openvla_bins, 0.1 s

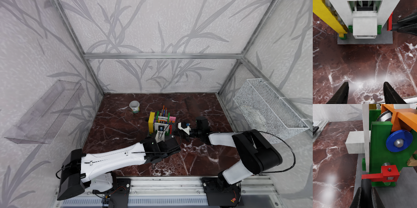R 129 196 758, -93 11 36, 16 -75 64, 16. L 16 239 639, 8 18 98, 99 13 -10, 53. Camera 800, 0 -64 -77

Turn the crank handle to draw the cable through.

128 124 126 128 128 128 1 128 128 128 128 128 128 146
